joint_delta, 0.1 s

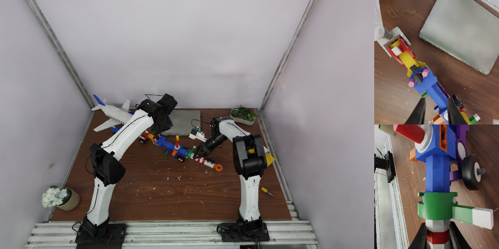R joints 11 122 91 -72 -50 -47, 327 -108 93, -29 72 -64, 67 -32 -67, 28. L joints -35 126 132 -79 -16 -60, 422 65 195, 40 5 -92, 43 -89 14, 30. Camera -120 -53 896, 63 -1 -78, -1 -100 1

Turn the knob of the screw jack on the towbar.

R500491468530480540486 L491460465560535649500
